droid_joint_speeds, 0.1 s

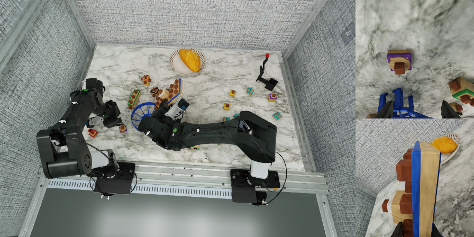R joints 77 107 69 -3 71 81, 247 77 184, 98 3 -22, -12 -76 -64, 27. L joints 12 71 42 -53 17 -105, 217 298 77, 19 -25 -95, 90 42 7, 52. Camera -173 11 865, 46 3 -89, 6 -100 0

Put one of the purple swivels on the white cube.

[0.00, 0.00, 0.00, -0.01, 0.00, 0.00, 1.00, 0.01, 0.01, -0.01, -0.01, 0.00, 0.02, 0.44]
